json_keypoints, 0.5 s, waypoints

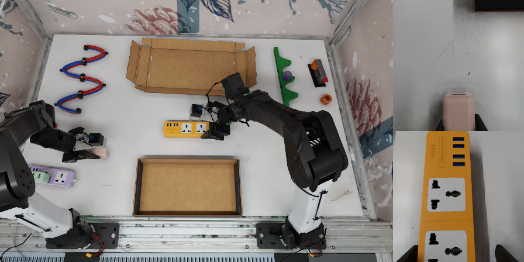R 346 -50 27, 1 62 -79, 100 0 1, 75. L 249 295 31, -1 -58 -82, -100 1 1, 26. Camera -12 -4 847, 38 -2 -92, 0 -100 2
{"right": {"points": [344.4, -123.7, 121.5, 298.0, -49.4, 26.7, 393.3, -49.8, 27.6]}, "left": {"points": [250.8, 364.3, 129.0, 226.1, 295.5, 31.1, 272.3, 294.8, 30.7]}}

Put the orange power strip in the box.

{"right": {"points": [339.7, -121.2, 118.2, 290.7, -47.4, 24.0, 387.0, -46.6, 23.8]}, "left": {"points": [250.9, 364.3, 129.0, 239.2, 295.3, 31.0, 259.2, 295.0, 30.8]}}
